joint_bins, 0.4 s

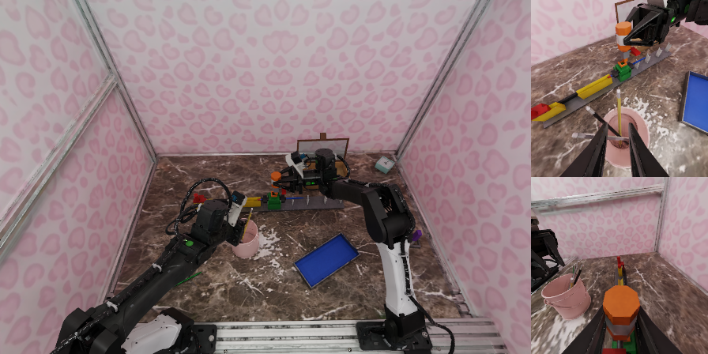R joints 19 132 90 22 -70 -13, 465 14 157, 1 99 -10, 99 -2 -12, 34. L joints -27 63 39 -14 4 3, 295 138 171, 67 -42 -61, -54 -84 0, 29. Camera -117 58 883, 63 0 -77, -1 -100 -1

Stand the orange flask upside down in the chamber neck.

128 130 127 131 127 129 53 128 128 128 128 128 128 76
